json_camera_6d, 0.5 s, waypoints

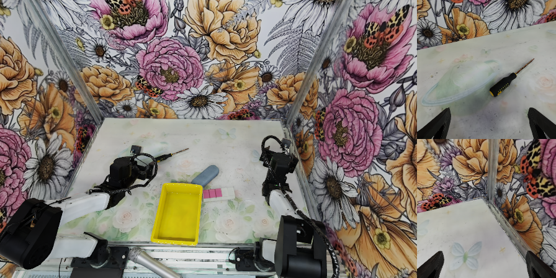R 307 56 864, 38 -52 77, 92 31 -25, 93. L -295 99 906, 16 -40 90, 97 24 -6, 93. Camera 895, 1 -64 -77
{"right": {"position": [0.307, 0.056, 0.864], "rotation": [0.104, -0.799, -0.592, 0.918, 0.305, -0.251], "gripper": 0.093}, "left": {"position": [-0.295, 0.099, 0.906], "rotation": [0.192, -0.885, -0.424, 0.969, 0.241, -0.063], "gripper": 0.093}}

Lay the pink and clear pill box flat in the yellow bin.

{"right": {"position": [0.315, 0.058, 0.858], "rotation": [0.110, -0.823, -0.557, 0.912, 0.307, -0.273], "gripper": 0.093}, "left": {"position": [-0.144, 0.117, 0.869], "rotation": [0.581, -0.783, -0.221, 0.737, 0.622, -0.265], "gripper": 0.093}}
